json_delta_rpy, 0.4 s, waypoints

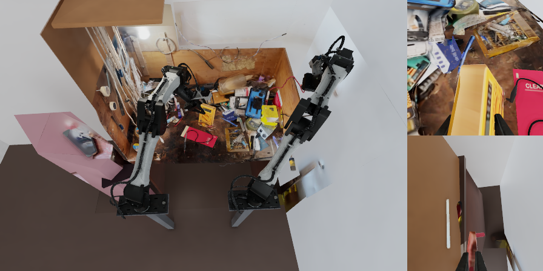R 451 -503 175, 50 12 -86, -8 -98 -18, 7. L 418 -46 88, -29 -71 -65, -93 36 2, 39. Camera -193 -33 889, 50 0 -87, -4 -100 -2

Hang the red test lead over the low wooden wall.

{"right": {"position": {"x": 0.0, "y": 0.0, "z": -0.3}, "grip": 0.27}, "left": {"position": {"x": 0.0, "y": 0.0, "z": 0.1}, "rotation": {"roll": -0.3, "pitch": 0.0, "yaw": 0.0}, "grip": 0.34}}
